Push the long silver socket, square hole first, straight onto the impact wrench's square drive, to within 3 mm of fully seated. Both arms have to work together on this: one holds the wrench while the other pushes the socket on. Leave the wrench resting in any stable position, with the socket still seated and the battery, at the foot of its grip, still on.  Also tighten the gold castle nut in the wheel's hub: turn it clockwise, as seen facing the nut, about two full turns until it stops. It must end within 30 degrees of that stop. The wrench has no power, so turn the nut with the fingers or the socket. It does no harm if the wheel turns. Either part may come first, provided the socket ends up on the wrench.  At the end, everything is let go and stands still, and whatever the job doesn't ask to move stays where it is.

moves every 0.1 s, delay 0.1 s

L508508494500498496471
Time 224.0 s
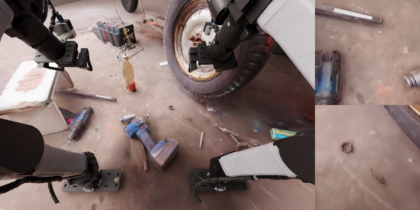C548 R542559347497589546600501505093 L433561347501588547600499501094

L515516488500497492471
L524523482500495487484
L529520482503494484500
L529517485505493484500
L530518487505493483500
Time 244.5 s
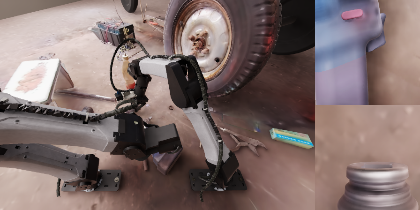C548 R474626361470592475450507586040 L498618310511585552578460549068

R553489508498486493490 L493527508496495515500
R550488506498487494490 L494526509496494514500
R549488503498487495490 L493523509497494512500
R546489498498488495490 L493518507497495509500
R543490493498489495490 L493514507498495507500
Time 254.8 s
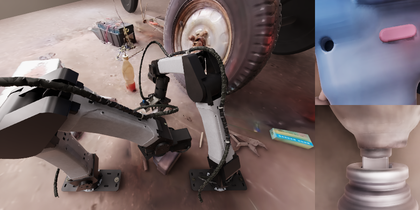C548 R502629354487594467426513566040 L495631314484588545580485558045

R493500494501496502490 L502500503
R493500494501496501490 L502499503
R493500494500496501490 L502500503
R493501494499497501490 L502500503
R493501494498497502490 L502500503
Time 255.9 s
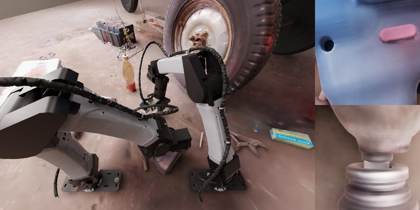C548 R502628354488595470424511564040 L495631314484588545580485558045

R490502484494499502490 L506501502501502498490
R485503474490498503490 L509502501500503497490
R485503475490498503490 L509502501500503497490
R482504468487498504490 L511503500500504496490
R479505462484498505490 L514503500499505496490
R477505457482498505490 L515504499499506496490
R477505457482498505490 L515504499499506496490
R476506453480498505490 L517505499498506495490
R475506451479498506490 L518505499498507495490
R474506449478498506490 L519505498498507495490
R475506449478498506490 L520505498498508495490
R474506446477498506490 L520506498498508494490
R473507444475498507490 L521506498498508494490
R472507443475498507490 L522506498497509494490
R472507443475498507490 L522506498497509494490
R472507443475498507490 L522506498498509494490
R472507443475498507490 L522506498498509494490
R472507443475498507490 L522506498497509494490
R472507443475498507490 L522506498497509494490
R472507443475498507490 L522506498497509494490
R472507443475498507490 L522506498497509494490
R472507443475498507490 L522506498497509494490
R479506455480498505490 L518505498498507495490
R485505467486499503490 L515504498498506496490
R491505479491499502490 L512502498498504497490
R497504491496500500490 L509501498499503497490
R503504502501500498490 L505500499499501498490
R509503514506500496490 L502499499499500499490
R508503513506500497529 L502499499499500499526
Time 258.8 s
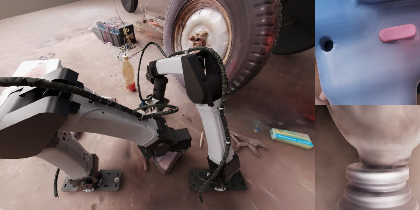C548 R501629353488594469424511564040 L495631314484588545580485558045

R508503513505500497529 L502499499499500499526
R508503512505500497526 L503499499499500499524
R509504513505501497500 L500499497
R509504513505501496500 L500499497
R509504513505501496500 L500499497
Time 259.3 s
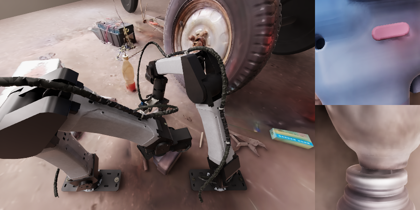C548 R500628353488594469423511563067 L496631314485588546580483558070

R509504512505501497500 L500499497
R505489509506501501500 L499496496499501499500
R501473504506501504500 L499493495500501497500
R501473501505502505500 L500493496500501496500
R508469494504504506500 L500490495500501494500
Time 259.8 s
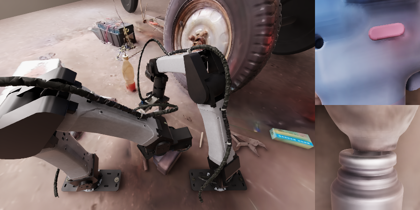C548 R500624356487596477423505564067 L496630314487588546580482558070

R515471487502506506500 L499489494501502494500
R515479487500506505500 L497492494500502495500
R517486489500513503500 L497490492500503494500
R520495488498520500500 L497488492501503493500
R529503483497526498500 L498485491501503490500
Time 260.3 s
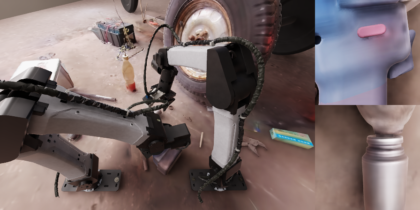C548 R506613352481597485427497569067 L497624314495588548578474556070

R534502484498529498500 L499483491502504489500
R537501485499530497500 L499482491502504489500
R539501487500530497500 L500482490502504488500
R536503489500528496500 L496476499501503489500
R533504489500526496500 L491472509501502491500
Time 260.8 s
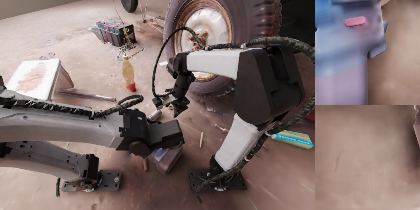C548 R520612344480597490454500589067 L498615312511585551575459552070

R528504492500522496500 L490471514500502493500
R530505490499523496500 L490473522501504489487
R533505489499524496500 L494475527502506483487
R527505490499520497500 L498481523503507484492
R526504491499519497500 L502485524503509484500
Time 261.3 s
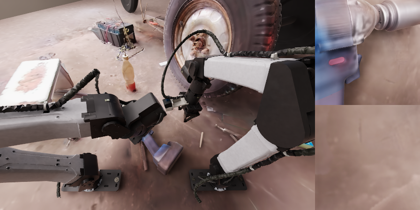C548 R533611338482598496480500598067 L491604321521582554565448555058

R525504491499519497500 L506487527503510484500
R528505489498520497500 L505484534504509481500
R529505488498520497500 L512478535506510479500
R529504487498520497500 L519473536507512478500
R528505486497520496500 L523472535508512478500
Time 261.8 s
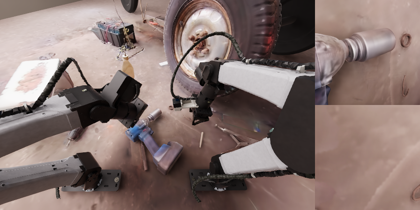C548 R543611334485599502503499600067 L487600334534577555554437555058

R519505488497514497500 L529468536509511478500
R510505492496509498500 L534460538510511477500
R504506494496505499500 L537453540512510477500
R503506496496503499500 L530458532512508481500
R503506496496503500500 L531459529512507482500
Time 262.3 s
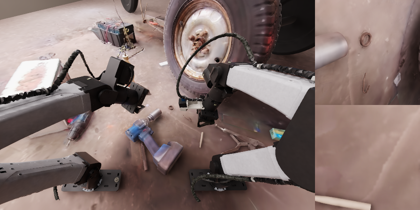C548 R548610332487599504515498599067 L493594347550568553543427553058

R503506496496503500500 L533458530511506481500
R502506496497502500500 L536455536510504480500
R500505497497501500500 L529460529510504482500
R500504498 L529458528510503482500
L529457529510503481500
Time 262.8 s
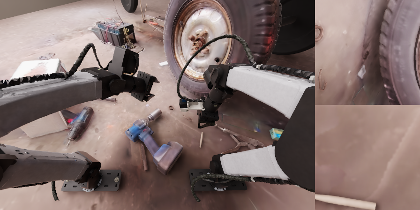C548 R549612331488599502518500598067 L502587356561558554533419549058

L534454535510503480500
L528459527510503482500
L528458526510504482500
L530455527510504480500
L534452533511504479500
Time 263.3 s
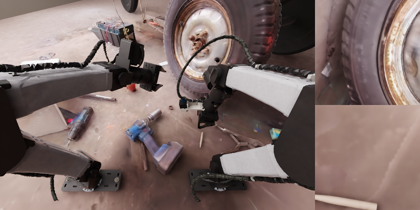C548 R549612331488599501518501598067 L510580366568547556520414547058

L528458525510504482500
L529457522510504482500
L531454522511504481500
L534452526511504480500
L529459519510504483500
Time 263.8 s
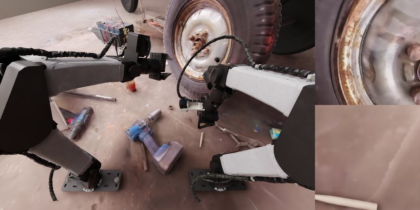C548 R549612331488599501518501598067 L519572378573534559505411545058

L527461513510505484500
L525463509510505485500
L525463509510505485500
L524466507509505486500
L521468505509505488500
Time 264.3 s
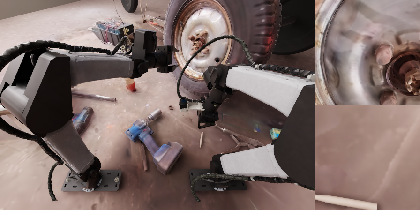C548 R549612331488599501518501598067 L526567384576524560495410543058

L519469504509504489500
L517471502509504490500
L516472502509504490500
L515474502509504491500
L515474503509504491500
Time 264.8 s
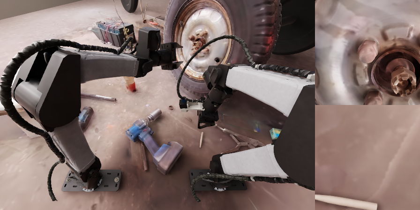C548 R549612331488599501518501598067 L530564387578517560488410542058

L513475501508504492500
L511476499508504493500
L509477497508504494500
L509478496508504494500
L509479496508504494500
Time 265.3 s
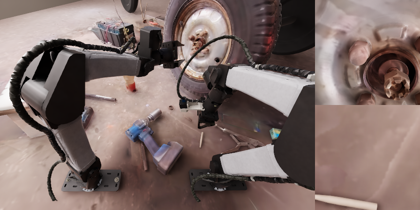C548 R549612331488599501518501598067 L532562389579515560486410541058

L508479496508504494500
L507481497507503495500
L505485498506503496500
L503489499504502498500
L501495499
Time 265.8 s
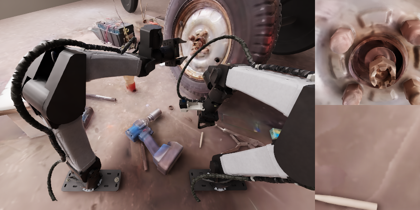C548 R549612331488599501518501598067 L534558388581509559483409537058

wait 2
L500502500
L499502500
L499502500
L499502500
L499502500
L500502500
L500502500
L499502500
L500502500
hold
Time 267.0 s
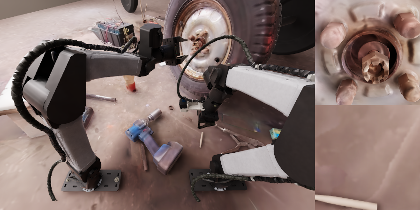C548 R549612331488599501518501598067 L534557388582507558482408536058

hold
hold
hold
hold
L506498508499499498500
L513497515497499497500
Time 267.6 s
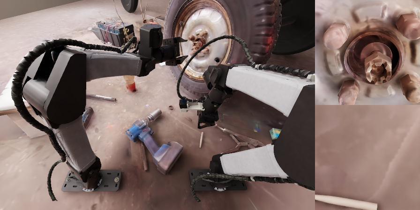C548 R549612331488599501518501598067 L534557388582507557483408536058

L519497522496500497500
L519500523495499497500
L512503517495499498500
L511504513496498498500
L511504512497498499500
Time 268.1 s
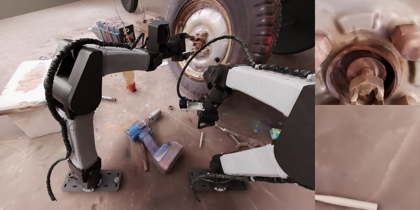C548 R549612331488599501518501598067 L541556394582506557481409537058

L512502512497498499500
L510503511497499499500
L505504509497498499500
L504504508498498499500
L505504508498498499500
